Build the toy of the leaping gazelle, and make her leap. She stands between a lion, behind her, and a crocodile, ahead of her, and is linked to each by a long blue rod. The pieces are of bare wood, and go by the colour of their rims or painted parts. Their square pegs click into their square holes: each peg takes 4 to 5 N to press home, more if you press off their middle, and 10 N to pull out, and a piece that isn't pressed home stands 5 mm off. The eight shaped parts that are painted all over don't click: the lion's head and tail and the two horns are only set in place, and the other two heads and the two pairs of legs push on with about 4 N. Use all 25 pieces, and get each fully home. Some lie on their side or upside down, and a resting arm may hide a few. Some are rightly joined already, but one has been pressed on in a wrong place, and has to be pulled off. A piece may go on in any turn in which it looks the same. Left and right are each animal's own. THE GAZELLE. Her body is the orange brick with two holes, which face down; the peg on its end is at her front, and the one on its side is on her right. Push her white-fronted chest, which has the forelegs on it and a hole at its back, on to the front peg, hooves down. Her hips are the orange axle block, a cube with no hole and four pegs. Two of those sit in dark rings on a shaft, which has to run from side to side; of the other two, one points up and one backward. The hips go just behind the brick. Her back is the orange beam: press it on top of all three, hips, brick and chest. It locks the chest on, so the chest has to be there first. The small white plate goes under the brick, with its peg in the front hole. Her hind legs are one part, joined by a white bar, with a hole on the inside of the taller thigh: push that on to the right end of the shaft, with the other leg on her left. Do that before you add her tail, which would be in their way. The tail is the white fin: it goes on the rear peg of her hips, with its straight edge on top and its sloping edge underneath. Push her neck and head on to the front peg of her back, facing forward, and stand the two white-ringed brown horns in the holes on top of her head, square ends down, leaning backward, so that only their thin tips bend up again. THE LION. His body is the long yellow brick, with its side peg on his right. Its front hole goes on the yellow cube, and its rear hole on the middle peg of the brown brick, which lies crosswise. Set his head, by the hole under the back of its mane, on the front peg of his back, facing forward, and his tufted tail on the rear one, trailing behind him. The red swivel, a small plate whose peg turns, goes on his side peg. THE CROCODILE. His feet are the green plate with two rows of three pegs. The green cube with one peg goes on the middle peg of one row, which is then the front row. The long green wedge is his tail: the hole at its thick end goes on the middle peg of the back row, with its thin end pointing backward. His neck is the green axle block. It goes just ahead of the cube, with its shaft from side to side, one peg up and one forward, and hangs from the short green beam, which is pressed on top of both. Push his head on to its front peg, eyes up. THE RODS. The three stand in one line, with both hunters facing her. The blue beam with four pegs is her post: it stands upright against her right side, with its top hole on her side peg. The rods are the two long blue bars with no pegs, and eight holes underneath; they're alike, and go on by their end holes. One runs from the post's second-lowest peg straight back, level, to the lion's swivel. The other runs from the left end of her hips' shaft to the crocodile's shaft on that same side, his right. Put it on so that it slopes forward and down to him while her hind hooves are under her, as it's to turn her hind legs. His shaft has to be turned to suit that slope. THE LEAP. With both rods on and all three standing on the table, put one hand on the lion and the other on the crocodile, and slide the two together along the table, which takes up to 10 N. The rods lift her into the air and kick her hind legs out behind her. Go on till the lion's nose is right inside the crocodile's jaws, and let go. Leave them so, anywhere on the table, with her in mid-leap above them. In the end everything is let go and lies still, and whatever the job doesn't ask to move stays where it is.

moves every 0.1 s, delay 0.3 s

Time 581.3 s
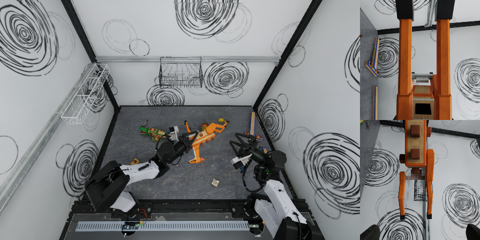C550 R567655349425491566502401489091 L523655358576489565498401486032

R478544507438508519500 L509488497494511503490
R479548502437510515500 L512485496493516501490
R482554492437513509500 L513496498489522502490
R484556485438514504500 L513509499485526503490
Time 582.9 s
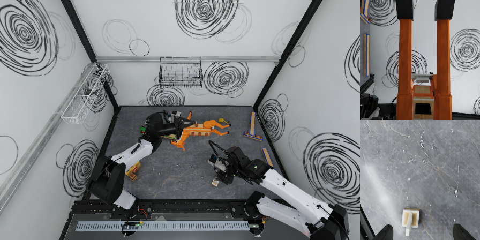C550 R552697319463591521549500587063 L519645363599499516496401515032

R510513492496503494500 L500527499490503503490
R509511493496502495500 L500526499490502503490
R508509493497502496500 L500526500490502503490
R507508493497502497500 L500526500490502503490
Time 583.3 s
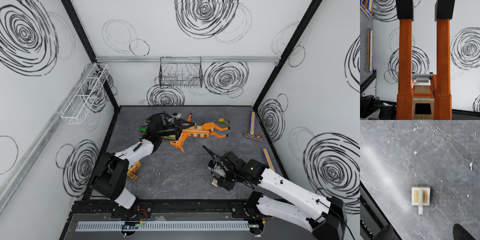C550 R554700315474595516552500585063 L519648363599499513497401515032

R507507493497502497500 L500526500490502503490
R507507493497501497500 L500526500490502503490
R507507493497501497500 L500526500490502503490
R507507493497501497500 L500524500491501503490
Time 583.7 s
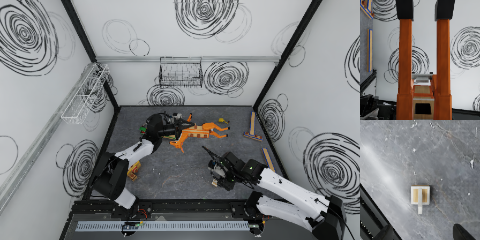C550 R555701315475595516553500585063 L519648363599499513497401515032

R507507493497501497500 L500516500494501502490
R507507493497501497500 L500507499497500501490
R507507493497501497500 L500503499
R506506494498501497500 L500503500
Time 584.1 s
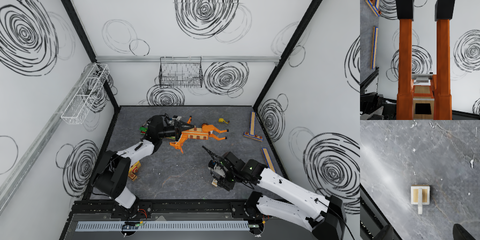C550 R555701315475595516553500585063 L519654363599502512499402522032

R505505495498500498500 L500502500
R504502497
R503501498
R503501498
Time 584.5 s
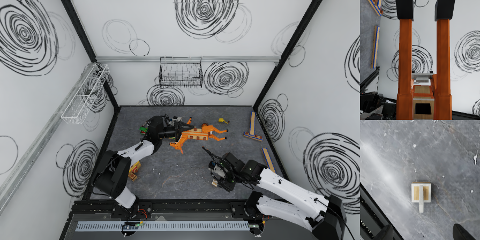C550 R555702314476596515553500585063 L519654363599502512499403522032

R503501498
R503501498
R502500499
R502500499
R502500499
R502500499
R502500499
R503500499
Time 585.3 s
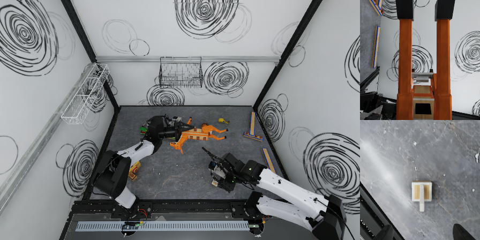C550 R556702313477596514553500585063 L519654363599502512500403523032

R503500499
R502500499
hold
R500507500
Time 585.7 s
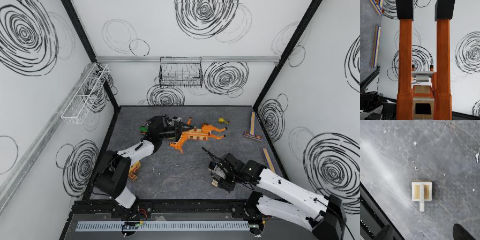C550 R556702313477596514553500585063 L519655363599503512500403524032

R498513502500501499500
R496521503
R493524506
R492517506
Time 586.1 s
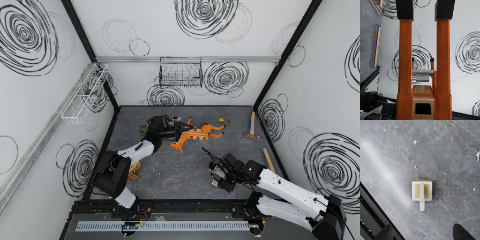C550 R556704313478597513553501584063 L519655363599503512500403524032

R491514507503500503500
R490511507503500503500
R491513506502500502500
R492512505
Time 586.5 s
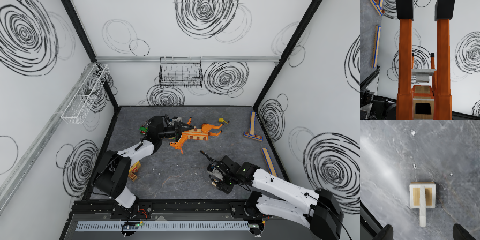C550 R556711313480597512554501584063 L519655363599503512500403524032

R493510505
R494508505
R494508505
R495508504
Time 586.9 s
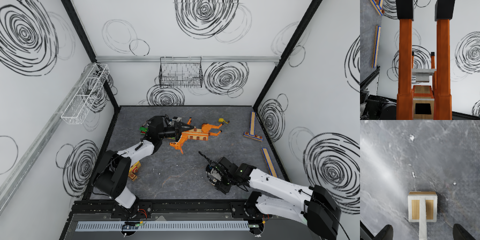C550 R554715314479597513554501584063 L519655363599503512500403524032

R495508503
R496505503
R497502502
R498501502
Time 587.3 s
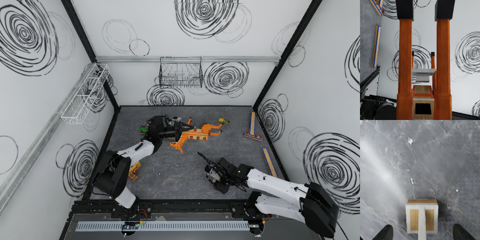C550 R554718315479597513554501584063 L519655363599503512500403524032

R498501501
hold
hold
R499501501501500500460
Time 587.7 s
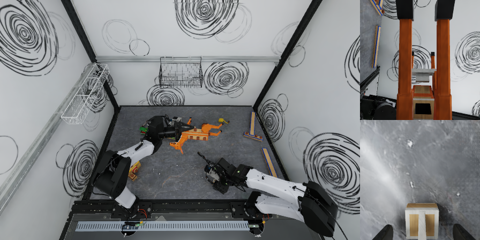C550 R553718315478597513554501584063 L519655363599503512500403524032

R500501501501500500460
R500501501500500500474
R500501500500500500488
R500500501500500500488
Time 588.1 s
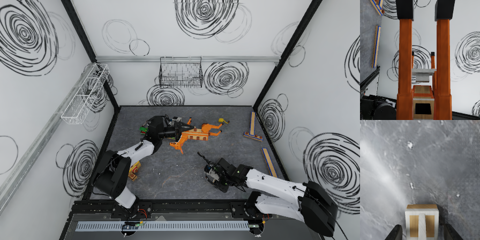C550 R553718315478597514554500584031 L519655363599503512500403524032

R500500501500500500488
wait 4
R503492497499500499490
R507484494497500497490
R502472497497505502490
R494462502498510507490
R484458509497520517490
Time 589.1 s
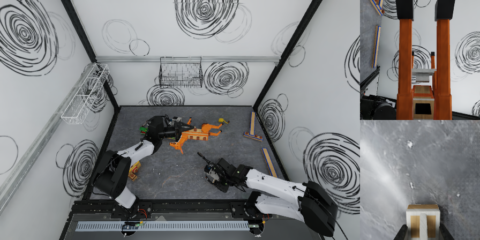C550 R554718314479597513554500584031 L519655363599503512500403524032

R477458512494528524490
R475458513491534530490
R473455514490536534490
R473449516489536538490
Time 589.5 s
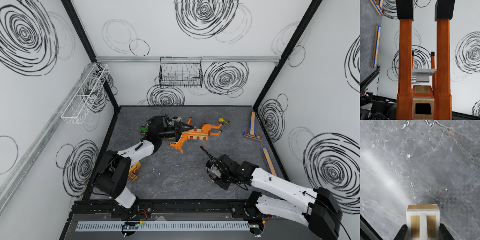C550 R551707317471594517566507575031 L519655363599503512500403524032

R473444517488535540490
R475438517487532542490
R476434516486530543490
R480431514486527545490
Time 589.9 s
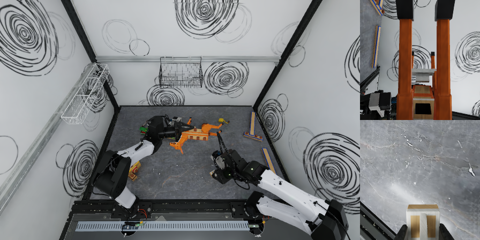C550 R546696322451583525582535545031 L519655363599503512500403524032

R482430513486525547490
R487431509485521548490 L500500500
R490435505484518548490 L500501500
R495441499482513547490 L501500489500501500490
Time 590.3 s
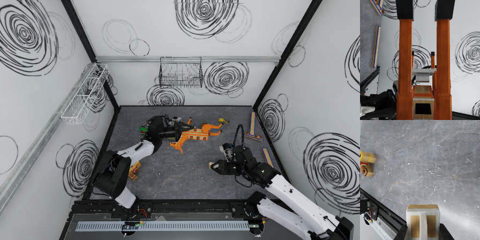C550 R543683326433566534574566517031 L519655363599503512500403524032

R498443495481509547490 L501499479500503501490
R502446494484506544490 L500498467501504501490
R504449493488504539490 L499493459502505500490
R498462495494502528490 L499494455503505500490
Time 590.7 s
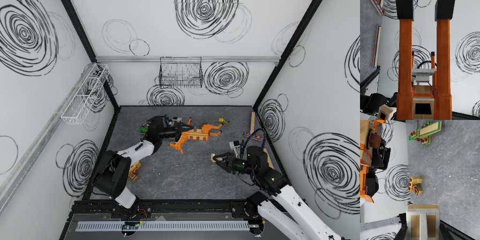C550 R542666328419537545538592492031 L518656362599503512500403524032

R493471497499501519490 L498498455503505501490
R487481497501498511490 L498501461502504501490
R485488497502497506490 L498503466502504501490
R490489500503499504490 L499503478501503501490
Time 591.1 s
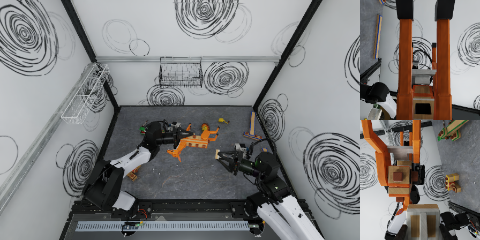C550 R543656327413513548502598478031 L517654349600503508501403523032

R496491502503501503490 L500503488
R500490503504502503490 L501502495
R500490502505501503490 L501502496
R500490501505501503490 L501502496
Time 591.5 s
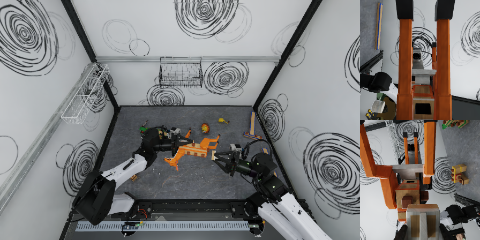C550 R539655326411511544500597476031 L515654341600503505501402522032

R500490501505501503490 L501502496
R500491500504501503490 L501502496
R500491500504500502490 L502502496
R500491500504500502490 L501502496
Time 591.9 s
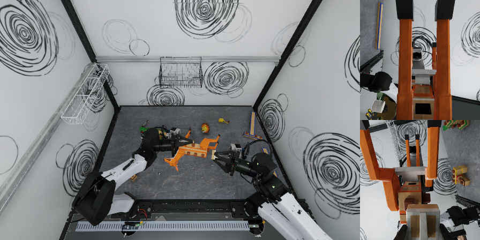C550 R539655327411511545500597476031 L515654341600503505502403522032

R500490500505500502490 L501501496
R500490500505500502490 L501501496
R500490500505500502490 L501501497
R500490500505500502490 L501501497
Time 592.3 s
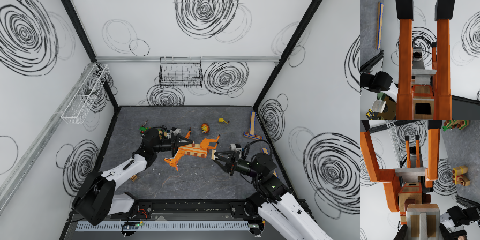C550 R539655327412511545499597476031 L515655341600503505502402522032

R500491500505500502490 L501501496
R500491500504500502490 L501501497
R500493500503500502490 L501500497
R500494499503500501490 L501500497
R500495499 L501500497
R500495499 L501500497
R500495499 L501500497
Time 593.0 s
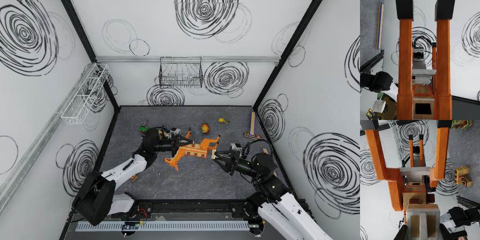C550 R539654327411509546498597478031 L515655341600503505502403522032

R500495499 L501500497
R500495499 L501500497
R500495499
R501495499
R501496500
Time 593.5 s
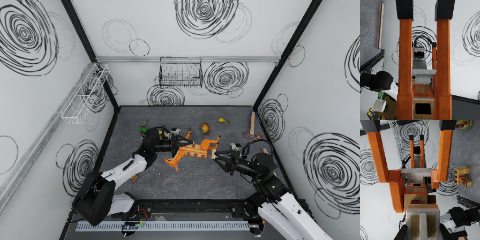C550 R539654327411509546498597478031 L516655341600503505502402522032

R501496500
R500497501
R500497500
R500497501
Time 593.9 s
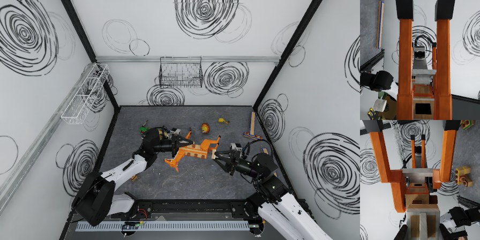C550 R539653327411508546498598479031 L516655340600503504502402522032

R500498501
R500498500
R500497502500499501490
R499496503
R498497503
R499497502
R497495501
R496494502
R496494502
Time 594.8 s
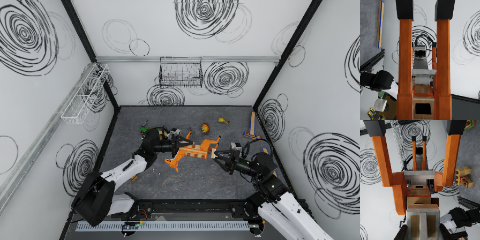C550 R539653327411508546498598479031 L516655340600503504503402522032

R497494501
R498492499
R499492499
R500492500
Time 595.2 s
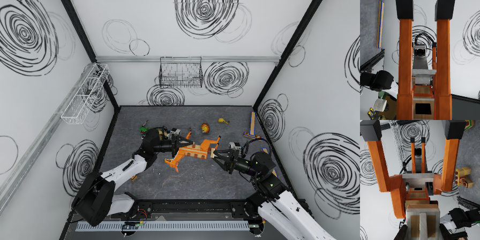C550 R538654328411509545499598478031 L516655340600503504503402522032

R500492500
R500492500
R500492500
R500492500
R500492500
R500493500
R500495500
hold
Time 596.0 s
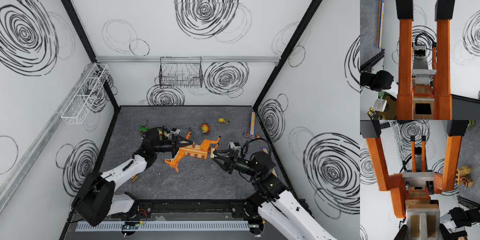C550 R538653328411508545498598478031 L516655340600503504503402522032

hold
hold
hold
R499502501
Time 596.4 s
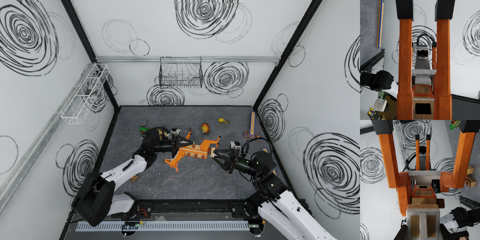C550 R538652328411507545497598479031 L516655340600503504503402522032

R498503501
R498502501
R497502501500499499490
R497502501
R497501501
R497500500
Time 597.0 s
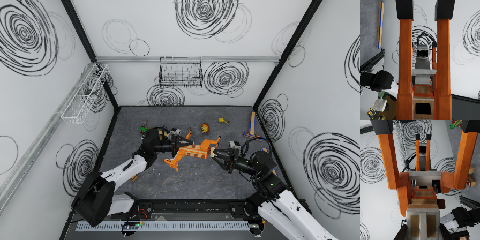C550 R538652328411507545497598479031 L516655340600503504503402522032

R497499500
R497499500502499499490
R497500501
R496500501
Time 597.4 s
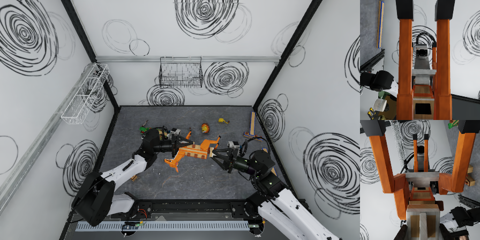C550 R537652328410508544498598478030 L516655340600503504503402522032

R496500501
R497508500498501498490
R498516500495502497490
R497507496498499499490
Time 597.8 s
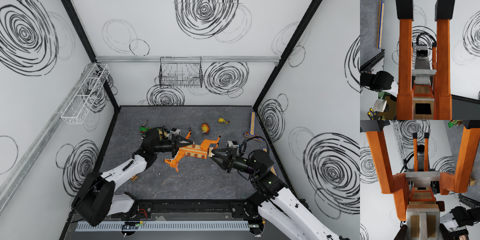C550 R536652329410508543499597478030 L516655340600504504502402522032

R496499492501496501490
R498491495504498503490
R500483499507500505490
R501489501505502503490
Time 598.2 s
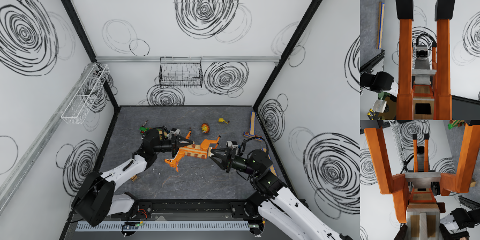C550 R535652329411509544498597478030 L516655340600504505502402522032

R502494503503503502490
R502498504502503501490
R502501505501503500490
R503503505501504500490
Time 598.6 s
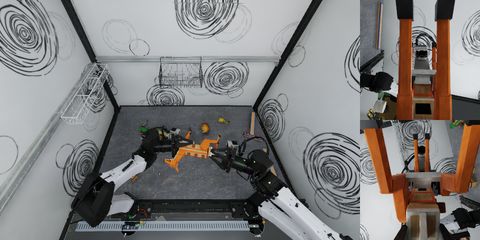C550 R535652329411508545497598479030 L516654340600503505502402521032

R501502503500502500490
R500502500500500500490
R499502498500499500490
R499502498
R499502498
R499502498
R499502498
R499502498
R499501498
R499501498
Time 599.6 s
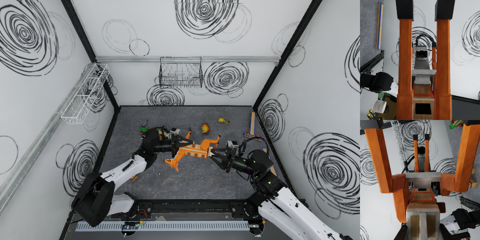C550 R535652329411508545498598478030 L516654341600503505502402521032

hold
hold
hold
hold
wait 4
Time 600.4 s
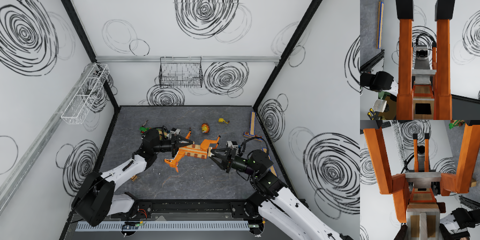C550 R535652329411508544498598478030 L516655340600503504502402521032

hold
hold
hold
R496500500501499500490 L501498500
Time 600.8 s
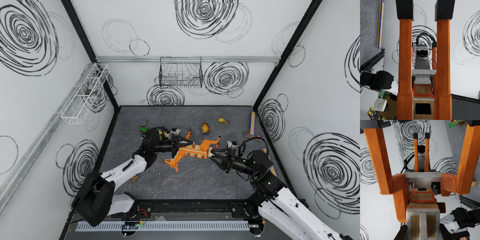C550 R535652328411508544498598478030 L516655340600504504503402522032

R493500500501497500490 L501498499501500500490
R492500499500496500490 L503498497501501500490
R493500497500496500490 L504497495501502500490
R494500494500495500490 L505497493502504499490
